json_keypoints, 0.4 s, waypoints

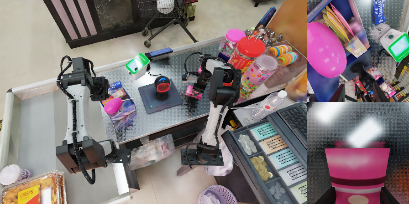R 397 -248 20, -2 9 -100, 94 -35 -5, 57. L 258 233 211, 44 -25 -86, 90 8 43, 37. Camera -162 14 845, 50 1 -87, 1 -100 0
{"right": {"points": [399.1, -258.9, 139.9, 360.4, -234.4, 22.4, 432.9, -261.1, 18.4]}, "left": {"points": [205.1, 263.1, 314.7, 283.4, 235.6, 223.3, 231.8, 231.1, 198.5]}}

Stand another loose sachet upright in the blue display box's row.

{"right": {"points": [353.0, -232.8, 274.7, 326.1, -177.6, 165.5, 398.1, -182.3, 169.3]}, "left": {"points": [195.8, 244.8, 349.1, 270.8, 195.1, 264.6, 225.1, 212.7, 233.6]}}
